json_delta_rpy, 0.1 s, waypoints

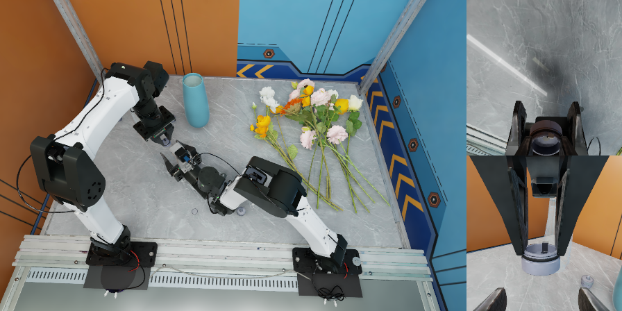R 296 183 125, 68 72 15, 71 -70 11, 59. L 299 194 174, -1 -14 -99, 71 -70 9, 22. Camera -139 -12 837, 51 0 -86, 3 -100 2

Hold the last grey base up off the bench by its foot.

{"right": {"position": {"x": 1.0, "y": -0.6, "z": -0.7}, "rotation": {"roll": -0.2, "pitch": -0.5, "yaw": -0.4}}, "left": {"position": {"x": -0.6, "y": -3.7, "z": -5.3}, "rotation": {"roll": -0.4, "pitch": -0.5, "yaw": 0.3}, "grip": 0.10}}
